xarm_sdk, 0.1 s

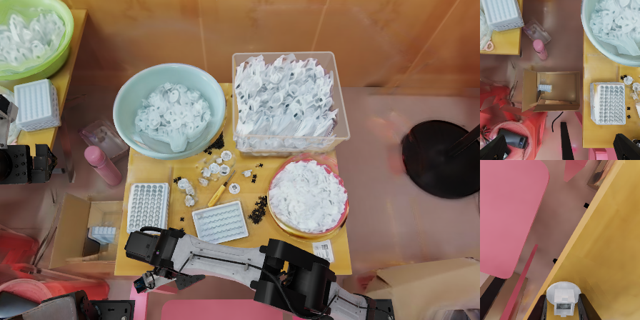R 116 80 18, 0 -2 -100, 90 44 -1, 29. L 274 360 308, 45 0 -90, 2 -100 1, 95. Camera 8 -32 927, 40 -2 -92, 0 -100 2
right.set_servo_cartesian([116.1, 80.1, 17.7, -179.4, 1.2, 116.1])
right.set_gripper_position(259)
left.set_servo_cartesian([274.5, 359.7, 308.0, 179.1, -26.5, 1.7])
left.set_gripper_position(850)

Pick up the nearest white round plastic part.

right.set_servo_cartesian([117.0, 81.8, 19.4, -179.8, 0.9, 116.1])
right.set_gripper_position(142)
